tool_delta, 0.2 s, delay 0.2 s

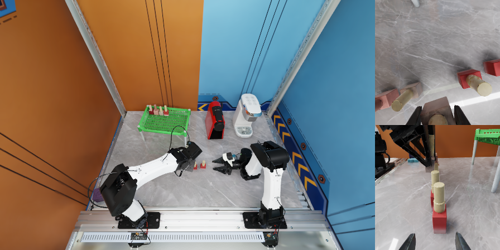R 154 842 395, -100 7 1, 1 2 100, 42. L -16 796 382, 5 91 41, 96 6 -27, 34. Camera 892, 0 77 64, 100 1 0

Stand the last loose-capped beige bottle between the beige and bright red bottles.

R500500500500500500499 L499502534498514492466
